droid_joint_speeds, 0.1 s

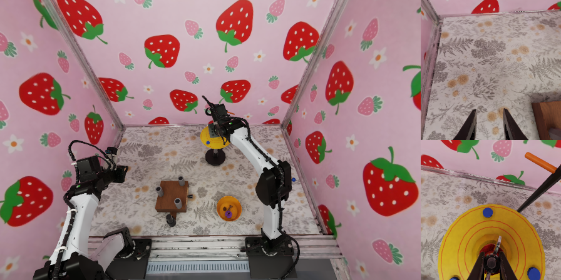R joints 28 111 110 -46 11 11, 477 -91 257, 68 14 -72, 20 -98 0, 18. L joints 18 55 46 -35 17 16, 289 346 204, 74 -7 -66, -10 -100 0, 31. Camera -126 -56 898, 64 0 -77, -1 -100 -1

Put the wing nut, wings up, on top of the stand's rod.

[-0.01, -0.05, -0.16, 0.09, -0.04, 0.01, 0.87, 0.00, 0.00, 0.00, 0.00, 0.00, 0.00, 0.67]
